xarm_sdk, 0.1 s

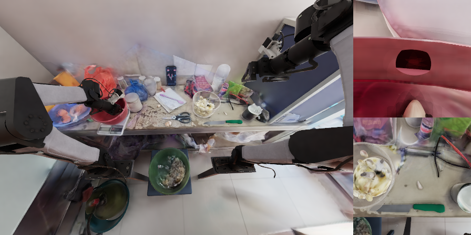R 279 -354 313, 51 0 -86, -1 -100 -1, 92. L 334 336 51, 42 -25 -87, -51 -86 0, 20. Camera -85 -1 555, 58 -4 -82, -4 -100 2
right.set_servo_cartesian([278.9, -354.3, 313.3, -179.4, -30.4, -0.8])
right.set_gripper_position(850)
left.set_servo_cartesian([334.1, 335.6, 50.5, 179.8, -29.2, -30.6])
left.set_gripper_position(185)

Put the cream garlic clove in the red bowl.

right.set_servo_cartesian([278.8, -354.1, 313.3, -179.4, -30.4, -0.8])
left.set_servo_cartesian([336.6, 332.7, 54.5, 179.5, -30.9, -31.9])
left.set_gripper_position(126)
